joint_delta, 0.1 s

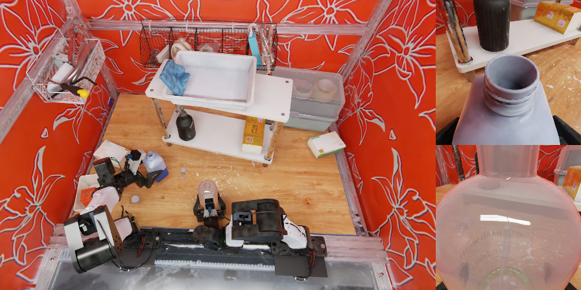R joints 91 123 38 62 80 23, 159 35 52, 98 17 -7, 17 -98 1, 74. L joints 25 61 15 2 60 36, 262 268 98, 70 -63 -35, -65 -76 6, 93. Camera -173 -21 932, 55 3 -84, 5 -100 0

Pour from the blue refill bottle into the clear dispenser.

R500500500500500500459 L494502493536502493501
